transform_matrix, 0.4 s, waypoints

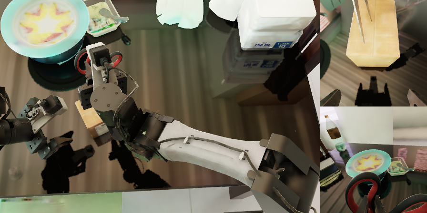R 355 112 248, 89 42 -19, 39 -91 -17, 9. L 269 212 99, 32 -63 -71, -88 -47 1, 92. Camera -4 -4 858, 38 -5 -92, -6 -100 4
right matrix: 0.244 0.390 0.888 0.355 -0.073 -0.906 0.417 0.112 0.967 -0.166 -0.193 0.248; gripper: 0.009
left matrix: 0.336 -0.885 0.323 0.269 -0.625 -0.466 -0.626 0.212 0.705 0.008 -0.709 0.099; gripper: 0.092

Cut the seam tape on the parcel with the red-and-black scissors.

right matrix: 0.268 0.384 0.884 0.344 -0.036 -0.913 0.407 0.104 0.963 -0.141 -0.231 0.231; gripper: 0.000
left matrix: 0.336 -0.885 0.322 0.268 -0.625 -0.466 -0.626 0.212 0.704 0.009 -0.710 0.098
